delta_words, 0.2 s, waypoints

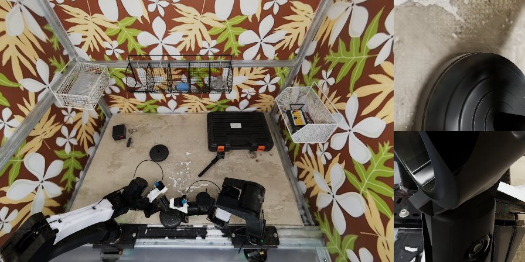R -140 794 187, -99 16 -2, -2 0 100, 15. L -172 856 211, 70 71 1, 51 -50 -70, 0. Camera 889, -1 79 62, 100 2 0

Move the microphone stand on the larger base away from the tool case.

R right 5 down 14 near 1 tipnear 2 cw 6 tipright 3 close 15 L left 18 down 19 near 15 tipnear 3 tipleft 5
